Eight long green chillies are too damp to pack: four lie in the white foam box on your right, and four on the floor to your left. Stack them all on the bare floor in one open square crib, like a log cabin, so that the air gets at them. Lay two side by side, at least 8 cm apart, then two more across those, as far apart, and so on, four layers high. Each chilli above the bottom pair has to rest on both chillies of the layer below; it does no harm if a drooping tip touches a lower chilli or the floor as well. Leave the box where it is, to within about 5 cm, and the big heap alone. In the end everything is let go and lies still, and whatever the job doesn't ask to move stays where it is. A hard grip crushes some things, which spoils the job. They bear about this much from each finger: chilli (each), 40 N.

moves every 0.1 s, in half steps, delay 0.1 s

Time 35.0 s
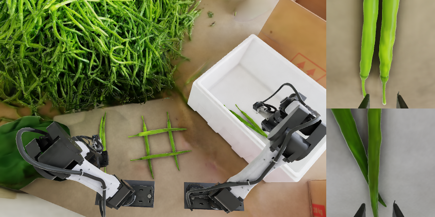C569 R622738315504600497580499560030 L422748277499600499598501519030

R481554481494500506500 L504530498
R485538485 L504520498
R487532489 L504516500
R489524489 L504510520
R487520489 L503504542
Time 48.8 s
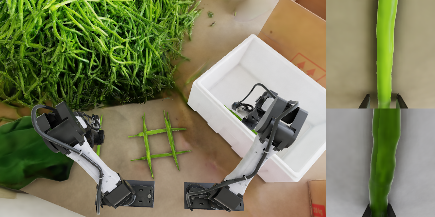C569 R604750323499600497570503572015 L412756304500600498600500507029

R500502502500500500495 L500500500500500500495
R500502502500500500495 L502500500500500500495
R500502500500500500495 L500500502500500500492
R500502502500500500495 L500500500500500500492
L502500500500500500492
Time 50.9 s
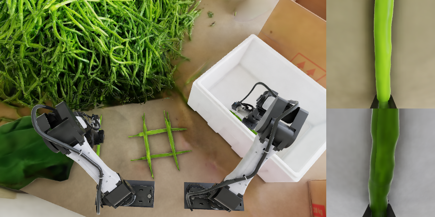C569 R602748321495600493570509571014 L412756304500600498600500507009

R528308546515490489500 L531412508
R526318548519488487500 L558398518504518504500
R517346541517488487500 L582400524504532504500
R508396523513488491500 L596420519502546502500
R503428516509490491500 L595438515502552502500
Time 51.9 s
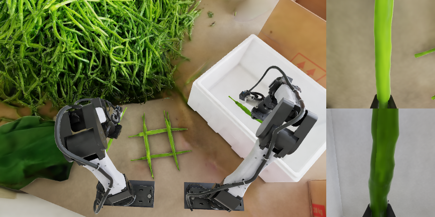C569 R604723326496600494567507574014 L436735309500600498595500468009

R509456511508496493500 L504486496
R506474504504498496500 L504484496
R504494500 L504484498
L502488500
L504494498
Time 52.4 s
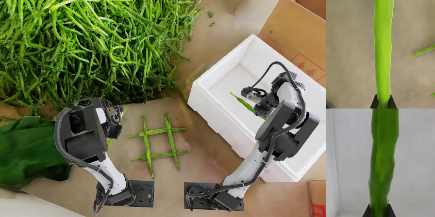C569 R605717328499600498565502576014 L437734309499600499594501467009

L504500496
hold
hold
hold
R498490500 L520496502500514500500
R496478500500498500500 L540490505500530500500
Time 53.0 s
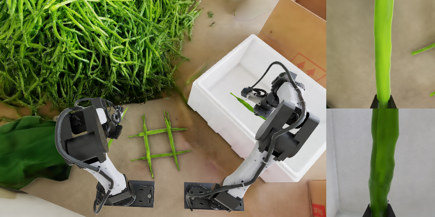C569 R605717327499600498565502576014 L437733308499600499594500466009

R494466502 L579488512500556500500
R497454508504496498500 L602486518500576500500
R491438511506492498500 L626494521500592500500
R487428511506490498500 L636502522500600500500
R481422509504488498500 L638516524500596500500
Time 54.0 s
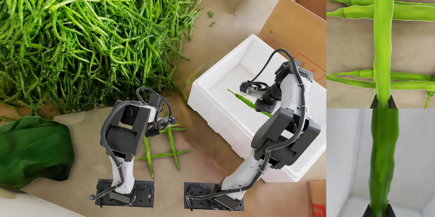C569 R596695325498600496557505582014 L483737313498600499523500403009

R439436491506484498500 L525556516
R433444483502484500500 L513546513
R421464470498484500500 L509530511500498498505
R417480466496484502500 L509520513502498498505
R415490460494484502500 L509516513502498498520
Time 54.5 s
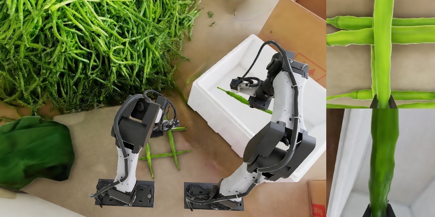C569 R582680323501600500546499589014 L486744313498600499518499402011

R415492460494486502500 L507516512500496498517
R413502458494486502500 L501498508500496498508
R413510458496488502500 L496480506
R413516458494488502500 L469456494500488500500
R415518460496490502500 L449432490502480498500
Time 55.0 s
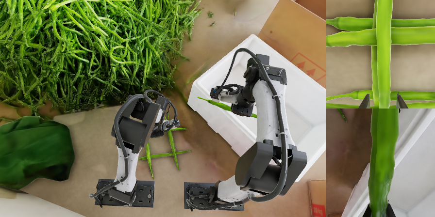C569 R564677316500600499532501595014 L486744313497600498518499402029

R392534454498486500500 L410422479506458498500
R371548444496482500500 L383430465504438498500
R359566434494478500500 L366444450500420500500
R363578434494480500500 L364454446500410500500
R371592434494484500500 L363462444500402500500
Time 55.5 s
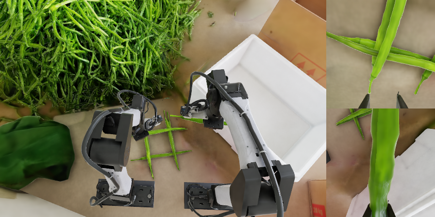C569 R538684307501600500512499599014 L466729307498600499550500414029

R377600433494486500500 L361468442500400500500
R385610433492488499500 L361474442500406500500
R393618434492490497500 L361476440500412500500
R405638435488492495500 L373480443500434500500
R419652434485492493500 L386484450500452500500
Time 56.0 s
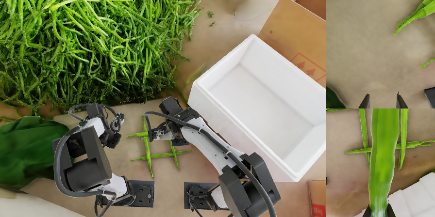C569 R509702297498600505492495600014 L436723296499600498593500462029

R441654438485496491500 L407486469502476500500
R458650443487496491500 L421484484504492502500
R478638452487500491500 L452490496
R493628456487500489500 L476498498
R507610463489502489500 L490500501
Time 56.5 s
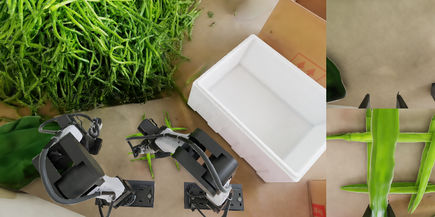C569 R493729290497600503483496598014 L421721289499600499598501479029

R514596467489504491500 L490502501
R518574473491504491500 L490502501
R522562474491504491500 L490502501
R522544476491504493514 L494502502
R520532476491504493500
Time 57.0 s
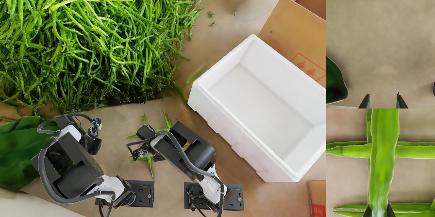C569 R492742289499600502482498598017 L420721289499600498597501477029

R520526478493504492494
R520526478493504492492
R520526478493504492493
R520526478494504494500
R519522481494502494500
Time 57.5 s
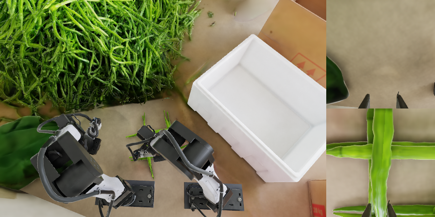C569 R492744288500600501483499599015 L419721290499600498597500477029

R513512485496502496500
R507506491
R506504494
R504504498498500498516
R502502500498500500516
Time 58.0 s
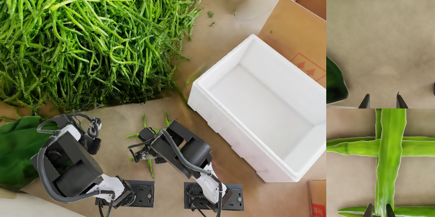C569 R494746286502600499484501599018 L419721290499600498597500477029

R500500500500500500508
hold
hold
hold
R504480502
R508458501
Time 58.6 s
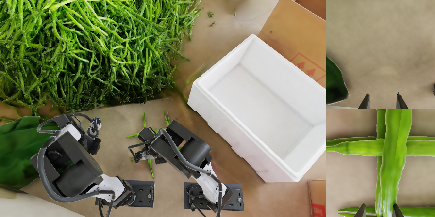C569 R494746286502600499484501599029 L419721290500600498597500477029

R531426506
R545396515504500506500
R571378531509498509500
R595376537509496509500
R617386531507494508500
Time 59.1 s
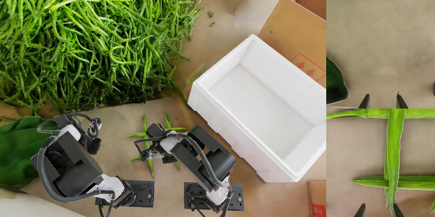C569 R506731285505600496487505599029 L419721290500600498597500477029

R625394531507490508500
R631402528509486507500
R634408528508484505500
R626418523508482505500
R616424527510480505500
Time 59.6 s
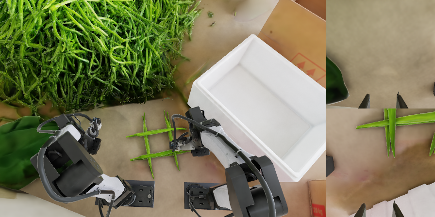C569 R535711287503600494493507600029 L419721290500600498597500477030

R591432537514478505500
R573440537514478503500
R542458527512480501500
R520468525512486501500
R507474519510490501500
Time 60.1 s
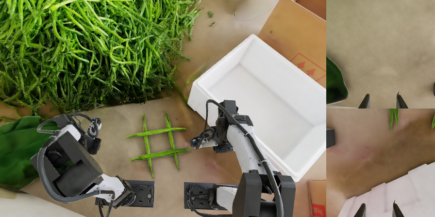C569 R550704289501600494487506599029 L419721290500600498597500477030

R507476519510494501500
R505476520510498501500
R505476520510498501500
R503480516510498499500
R501488508506500500500
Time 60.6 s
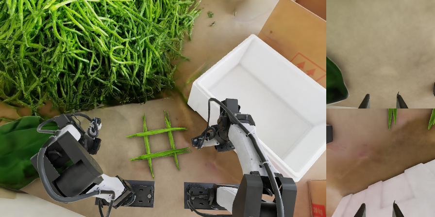C569 R551702291501600496484504599029 L419721290500600498597500477030

R500494502
hold
hold
hold
hold
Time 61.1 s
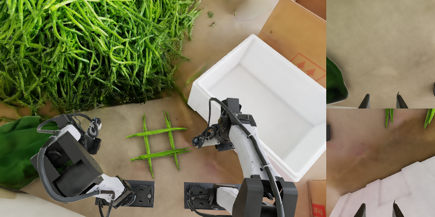C569 R551701292501600498483502599029 L419721290500600498597500477030

hold
hold
hold
hold
hold
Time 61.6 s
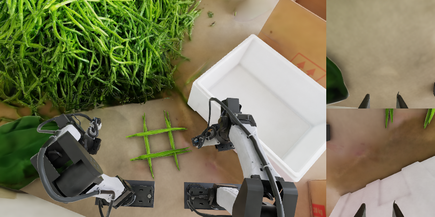C569 R551701292501600498483502599029 L419721290500600498597500477030

hold
hold
hold
hold
hold
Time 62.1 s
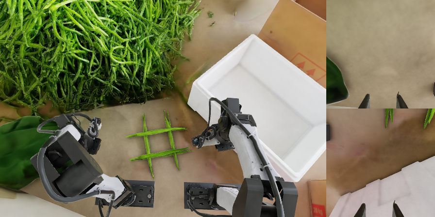C569 R551701292501600498483502599029 L419721290500600498597500477030

done
